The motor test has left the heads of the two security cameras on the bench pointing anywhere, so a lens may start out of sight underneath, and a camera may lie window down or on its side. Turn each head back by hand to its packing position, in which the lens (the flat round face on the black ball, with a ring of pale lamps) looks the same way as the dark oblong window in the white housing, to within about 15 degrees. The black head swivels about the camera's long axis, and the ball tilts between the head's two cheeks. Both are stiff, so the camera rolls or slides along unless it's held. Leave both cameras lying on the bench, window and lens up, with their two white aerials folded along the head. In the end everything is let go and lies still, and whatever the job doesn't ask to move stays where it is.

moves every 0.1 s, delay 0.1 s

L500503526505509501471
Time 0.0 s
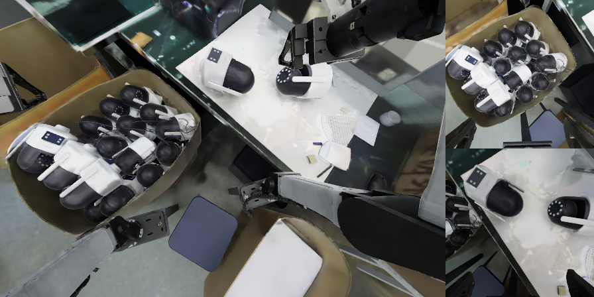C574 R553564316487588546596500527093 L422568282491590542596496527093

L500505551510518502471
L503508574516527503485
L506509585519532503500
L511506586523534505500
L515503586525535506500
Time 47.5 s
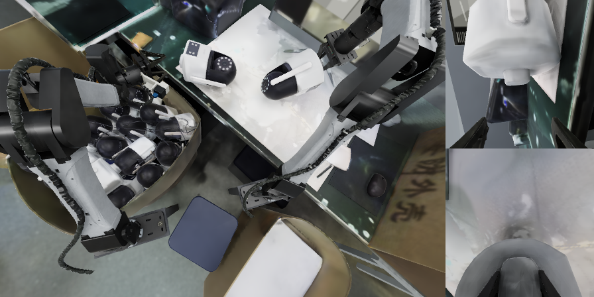C574 R602604354500599517542515411038 L464624357576517563489599487068

R506468493506505496490
R505470495506504496490
R504474497506503497490
R502483500505502498490
R501495502
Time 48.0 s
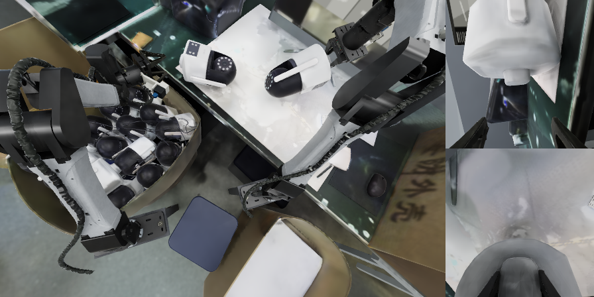C574 R603596352505598521539518410038 L464624357576517563489599487068

R500504502
R500507503
R500507502
R500507501
R500507501
R500507501
R500506501
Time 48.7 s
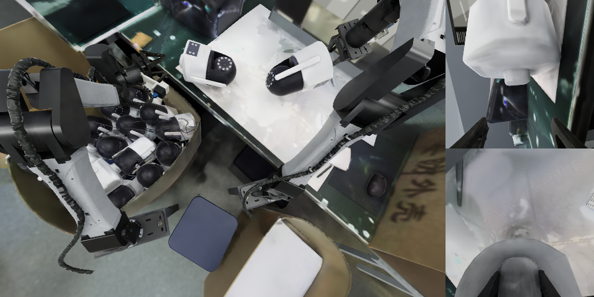C574 R603595351505597522538519410038 L464624357576517563489599487068

R500504502
R500503502
R500503501
R500503501
R500503501
R500503501
R499503500
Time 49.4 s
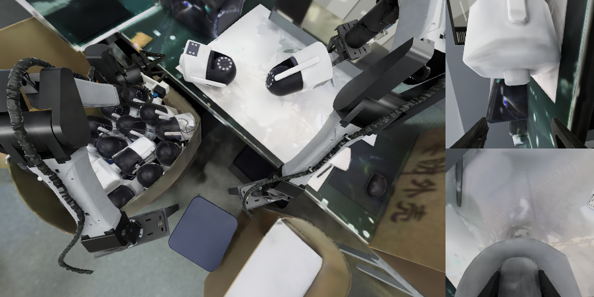C574 R603595352505597522538519410038 L464624357576517563489599487068

R500502500
hold
hold
R485494499497491495490
R471488499495483490490
R462486497494475487490
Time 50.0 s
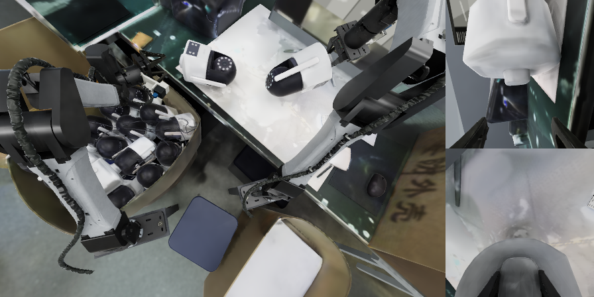C574 R603596352506598521541517410038 L464624357576517563489599487068

R456483496495470486490
R461483491495468487490
R469481486496468487490
R476479486498467488490
R478481486499466488490
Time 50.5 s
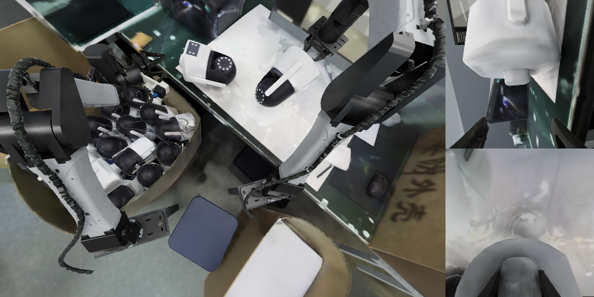C574 R586597353507598517572506431038 L464624357576517563489599487068

R479482488500465488490
R479484489500464488490
R480484490500464488490
R481484490501464487490
R482486489500464485490
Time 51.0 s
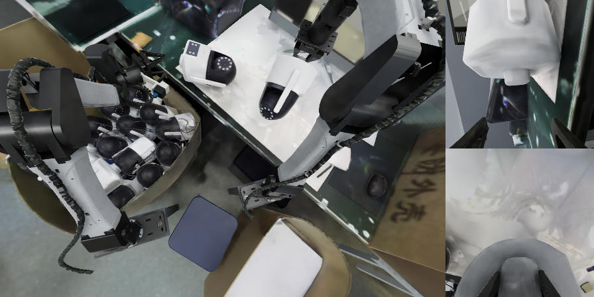C574 R576596350507598517594499466038 L464624357576517563489599487068

R482487488500465484490
R484488488500465482490
R486489488500466481490
R490490488500466480490
R492490489501467479490
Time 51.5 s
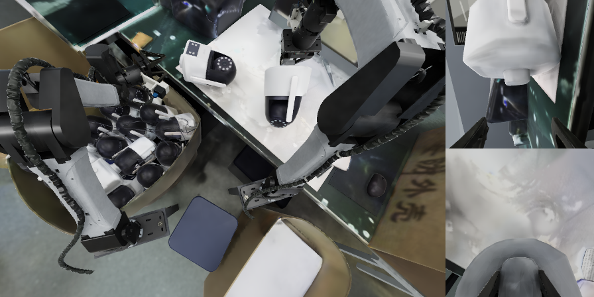C574 R567597347510598518599489503038 L464624357576517563489599487068

R495491489502467478490
R497491489503467478490
R499491489505467477490
R500491490506467476490
R501492492507467476490
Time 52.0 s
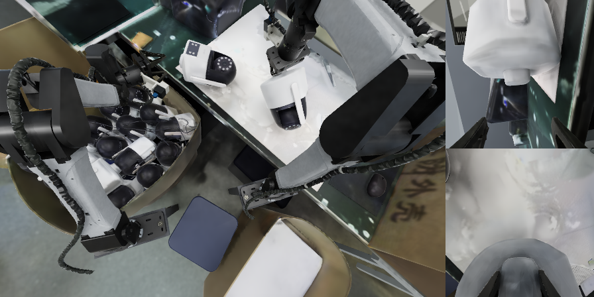C574 R560601341516596523585475546038 L464624357576517563489599487068

R501493495507467476490
R502494498507467476490
R502494500507467476490
R502495502506467476490
R502495504506467476490
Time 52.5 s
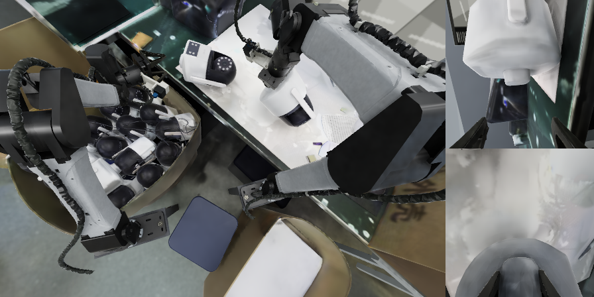C574 R555607335519593531555464575038 L464624357576517563489599487068

R503497505506468475490
R503500506506468475490
R504503506507469473490
R503509508507470473490
R502519508506472472490
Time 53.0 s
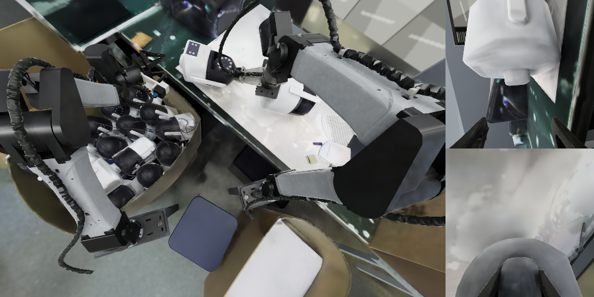C574 R552612332522589540513457589038 L464624357576517563489599487068

R501526507505475473490
R503525507504483480490
R505522505502490488490
R507517503500496493490
R506517499498499496490
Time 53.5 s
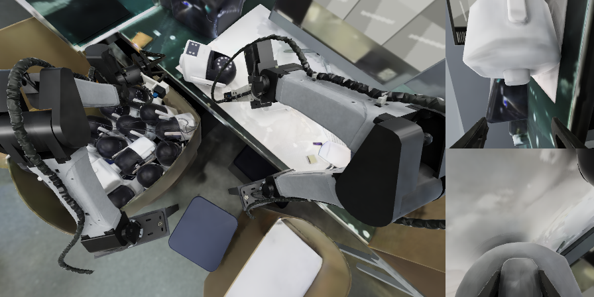C574 R549620332526583549478455587038 L464624357576517563489599487068

R505518495496500499490
R505519491494501500490
R506517491495501499490
R508515491495502498490
R508515491495502498490
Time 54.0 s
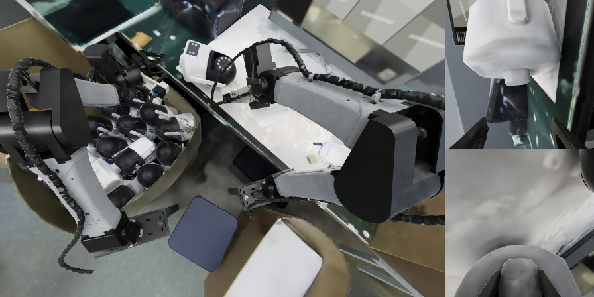C574 R548622333524583550476455586038 L464624357576517563489599487068

R508515491495502498490
R508515491495502498490
R508515491495502498490
R508515491495502498490
R508515491495502498490
R508506496499502498490
R507497500502501497490
R507488504505501497490
R506480508508500496490
R506471510512499497490
R506463513516498497490
R507459515520496497490
R509457518522495496490
R511461521523493496490
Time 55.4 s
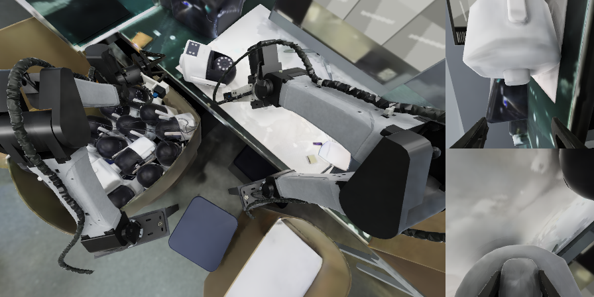C574 R548618333519582554476451584038 L464624357576517563489599487068

R510463525522492496490
R509465528521491496490
R508465531521490496490
R506465530520491496490
R505466528519492495490
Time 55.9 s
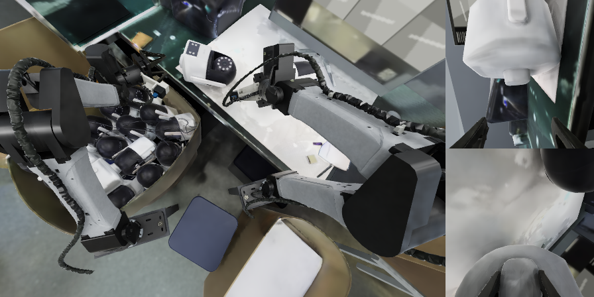C574 R550615336511576564470441575038 L464624357576517563489599487068

R504467528518493495490
R505469527517493495490
R506472527516494495490
R507474527516494494490
R505476525515496494490
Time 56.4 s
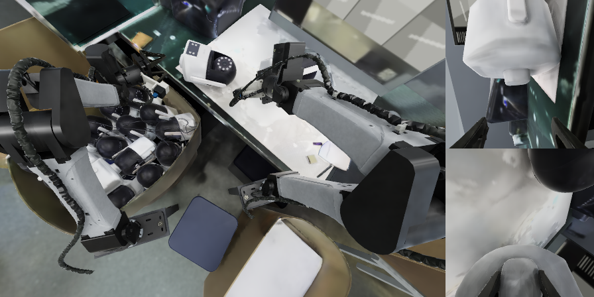C574 R551614340502572569464436568038 L464624357576517563489599487068

R504475522515497494490
R504473520514499494490
R505473519514500495490
R506473519514501495490
R507473519514501495490
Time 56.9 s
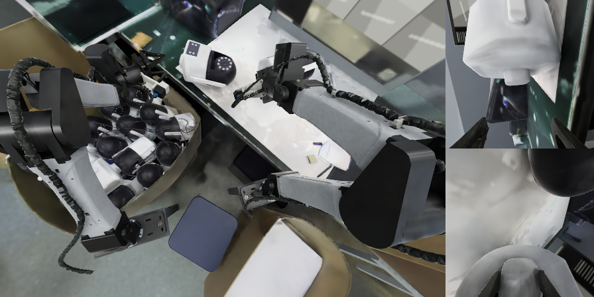C574 R551614341499572570461436566038 L464624357576517563489599487068

R507474518514502495490
R506476516512502496490
R505479513510502497490
R503484509508502499490
R501487506506501500490
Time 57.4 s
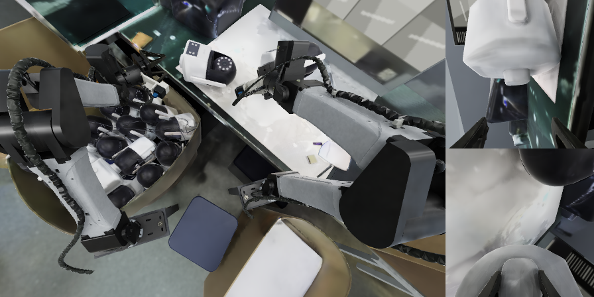C574 R552611344502567574458433561038 L464624357576517563489599487068

R500490504504501501490
R499493502
R499496500
R499498500
R499498500
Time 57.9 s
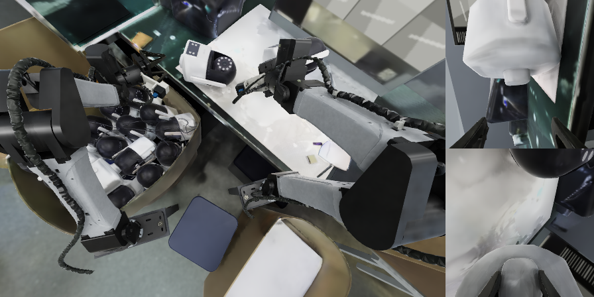C574 R552608346504563578458430558038 L464624357576517563489599487068

hold
hold
hold
R498509497497500502490
R498519493495500504490
R497527491493499504490
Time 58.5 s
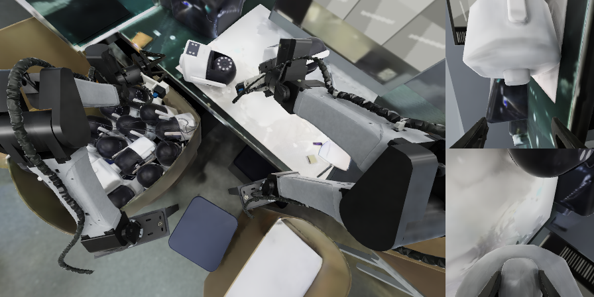C574 R552608346504563578459430559038 L464624357576517563489599487068

R497535488492499505490
R497539489492498504490
R497539491493498503490
R494536492492500502490
R492531492491501502490
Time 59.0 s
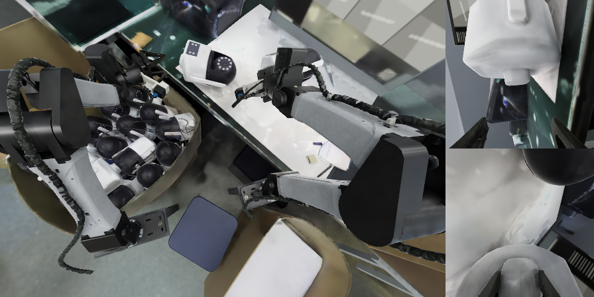C574 R553615343502566575462431562038 L464624357576517563489599487068

R491528489488503502490
R490528486485505502490
R491528482482506501490
R494527480481507501490
R497527476480507501490
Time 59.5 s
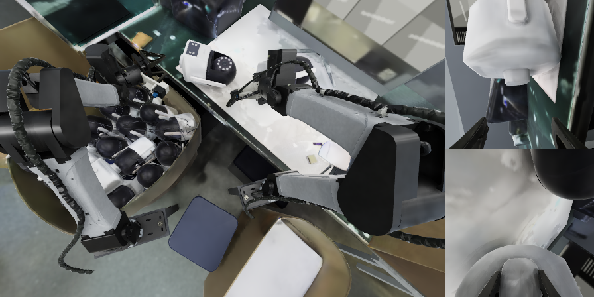C574 R549619342503572569467435569038 L464624357576517563489599487068

R500529472478507501490
R502530469476507501490
R505530467476507500490
R505529469479505499490
R505529468479504499490
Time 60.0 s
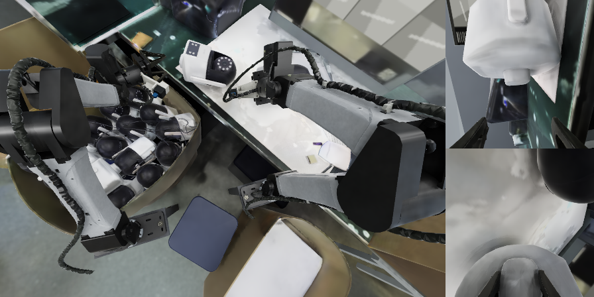C574 R548620339504579561474442577038 L464624357576517563489599487068

R505527469480504499490
R505526469480504500490
R504525472482503499490
R502526473483501500490
R500527473483500500490
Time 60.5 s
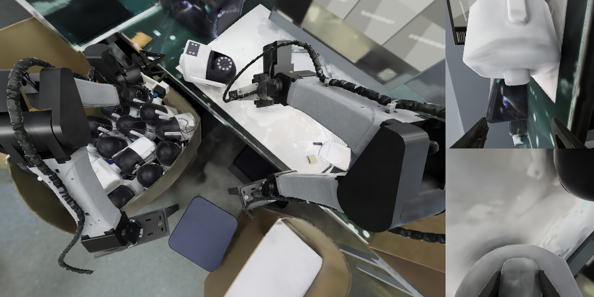C574 R549621335505584553478449583038 L464624357576517563489599487068

R500528473483500501490
R499527474483500501490
R499527475484500501490
R499526475484500501490
R499526476485500501490
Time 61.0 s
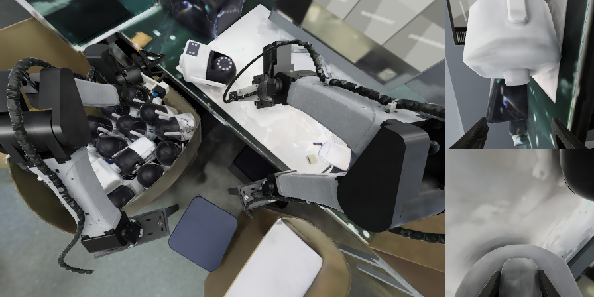C574 R549622334505586551478451584038 L464624357576517563489599487068

R499526476485500501490
R499526476485500501490
R499525477486500501490
R500522479487500500490
R500519482489500501490
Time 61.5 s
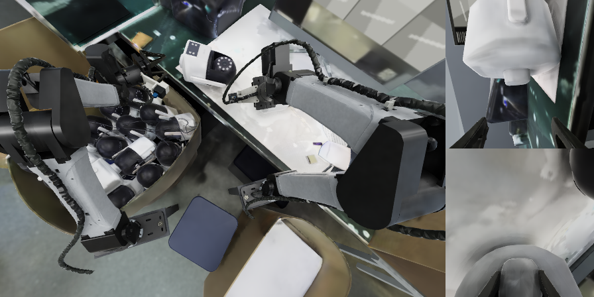C574 R549623332506587548478454586038 L464624357576517563489599487068

R500517484490499501490
R499516485491499501490
R499516486491499501490
R499515486492499501490
R499515486492499501490
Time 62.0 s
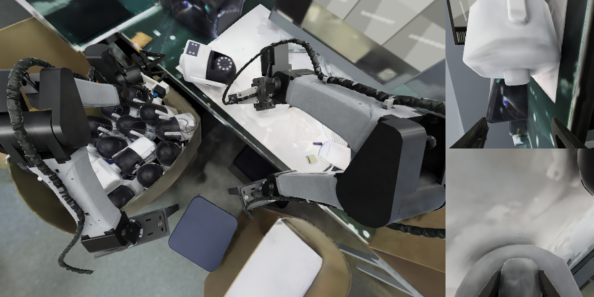C574 R550624332507588546478456587038 L464624357576517563489599487068

R500515482492499501490
R501515479492499501490
R501516478492499501490
R502516475492499501490
R503515472492499501490
R503516470492499501490
R503515471491499501490
R503515473490499501490
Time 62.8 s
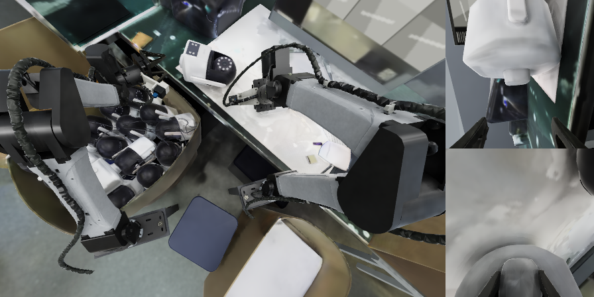C574 R550624331506587548478454586038 L464624357576517563489599487068

R504517474489500500490
R504518474489501498490
R504518474489501498490
R504518474489501498490
R505518474489501498490
R505518474489501498490
R505518474489501498490
R504518475489501498490
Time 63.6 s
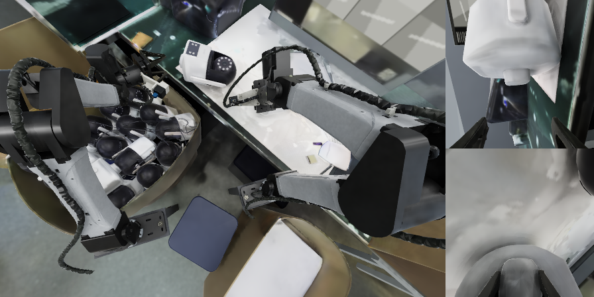C574 R550624331506587549478453586038 L464624357576517563489599487068

R504517476489501499490
R504517477489502499490
R504517477489502499490
R502508489494501499490
R500500500500500500490
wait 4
R500500500499500500540
R500500500499500500540
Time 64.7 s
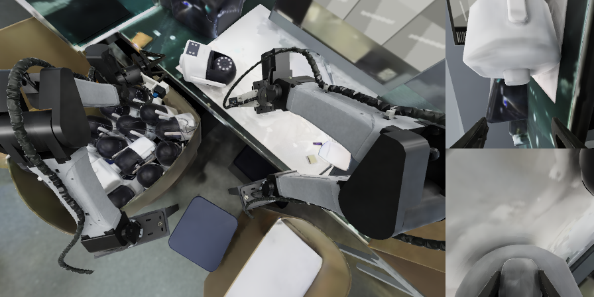C574 R550624330506587549477454586044 L464624357576517563489599487068

R500499502500500500540
R499494508503499500518
R498492509504499501510
R498492509504499501500
R498492509504499500500
